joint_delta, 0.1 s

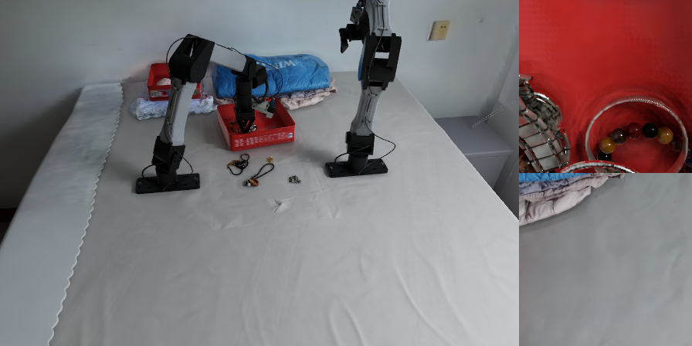R joints -13 78 99 -84 -7 -11, 277 -353 301, 47 2 -88, -1 -100 -2, 92. L joints -47 115 85 -60 1 42, 252 39 36, -2 1 -100, -100 -2 2, 48. Camera -1049 153 856, 78 -10 -62, -13 -99 0

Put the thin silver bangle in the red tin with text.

R500500500500500500501 L508504487516494507495
